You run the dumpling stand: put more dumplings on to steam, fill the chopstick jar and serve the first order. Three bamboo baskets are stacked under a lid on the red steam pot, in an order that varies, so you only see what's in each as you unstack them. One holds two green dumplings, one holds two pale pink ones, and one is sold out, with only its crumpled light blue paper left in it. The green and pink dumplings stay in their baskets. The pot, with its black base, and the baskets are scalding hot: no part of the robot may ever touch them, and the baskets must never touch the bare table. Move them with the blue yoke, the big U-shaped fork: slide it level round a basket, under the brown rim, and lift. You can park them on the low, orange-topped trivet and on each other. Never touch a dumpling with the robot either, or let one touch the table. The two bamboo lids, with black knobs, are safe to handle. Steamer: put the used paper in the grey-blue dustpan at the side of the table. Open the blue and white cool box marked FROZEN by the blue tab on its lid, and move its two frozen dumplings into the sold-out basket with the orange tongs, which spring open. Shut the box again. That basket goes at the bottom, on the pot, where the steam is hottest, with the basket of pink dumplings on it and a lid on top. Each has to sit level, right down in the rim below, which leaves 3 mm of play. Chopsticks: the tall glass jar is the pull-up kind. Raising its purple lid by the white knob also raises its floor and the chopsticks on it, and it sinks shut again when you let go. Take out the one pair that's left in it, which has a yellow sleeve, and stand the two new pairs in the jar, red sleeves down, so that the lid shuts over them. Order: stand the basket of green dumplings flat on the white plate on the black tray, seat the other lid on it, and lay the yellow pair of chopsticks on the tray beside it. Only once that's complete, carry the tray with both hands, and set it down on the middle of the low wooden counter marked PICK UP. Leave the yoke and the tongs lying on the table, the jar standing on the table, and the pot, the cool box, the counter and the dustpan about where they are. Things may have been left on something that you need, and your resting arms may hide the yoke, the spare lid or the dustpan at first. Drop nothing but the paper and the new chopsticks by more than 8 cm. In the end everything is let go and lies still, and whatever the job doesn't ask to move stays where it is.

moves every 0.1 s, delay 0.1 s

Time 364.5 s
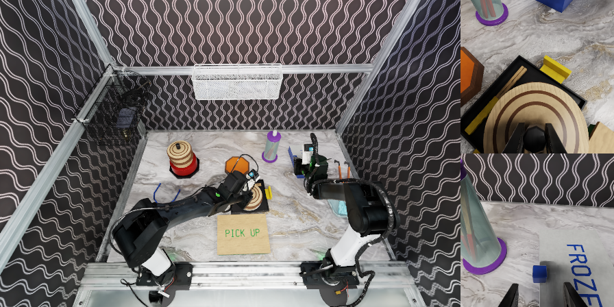C552 R578698400490538592599501511039 L519697352554568549566501425019

L500510501
L500506501
L500505501
L500505501
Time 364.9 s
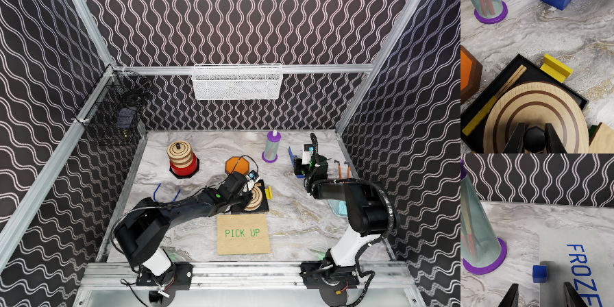C552 R578698400490538592599501511039 L519698352554568549566501425019

L502501505500500500490
L505497509501500499490
L505497511
L506497511
L506495512
L505494513
